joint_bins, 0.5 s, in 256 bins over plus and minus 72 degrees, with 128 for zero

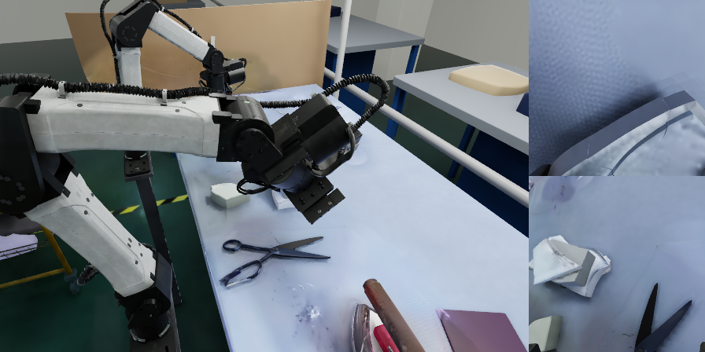R joints -9 70 61 -45 -35 -5, 319 -252 215, 56 49 -66, 28 -87 -41, 94. L joints 12 98 60 -48 -5 -45, 295 378 36, 5 11 -99, 84 -55 -1, 80. Camera 81 -664 570, 28 76 -59, 94 -34 0

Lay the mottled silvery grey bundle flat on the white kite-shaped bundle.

128 128 128 128 128 128 255 120 122 150 99 130 146 206
